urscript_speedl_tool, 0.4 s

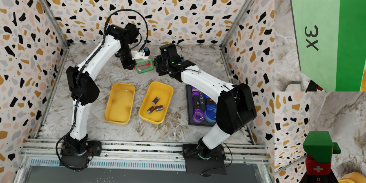R 93 653 554, -28 64 71, 17 76 -62, 27. L -48 654 525, 16 98 10, 31 4 -95, 13. Camera 842, -2 87 50, 100 2 0

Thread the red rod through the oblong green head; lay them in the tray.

speedl(in_tool([-0.012, -0.002, 0.000, 0.01, -0.05, -0.01]), a=5) # right
rq_move(219) # right
speedl(in_tool([0.024, -0.002, 0.002, 0.02, 0.06, 0.02]), a=5) # left
rq_move(255) # left
